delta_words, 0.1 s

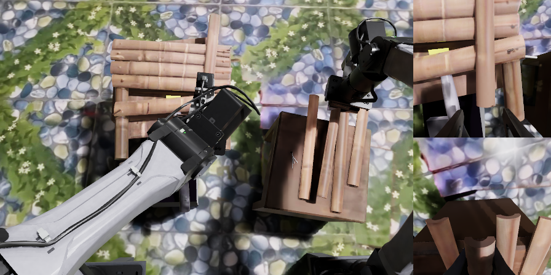R 341 698 285, 3 100 -1, 96 -3 -26, 22. L -5 589 190, 4 88 46, 100 1 -10, 48. Camera 943, 1 96 28, 100 -1 0

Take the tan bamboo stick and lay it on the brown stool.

R left 4 down 27 near 1 tipaway 1 ccw 3 tipleft 1 close 21 L right 4 down 4 away 11 tipaway 0 open 1
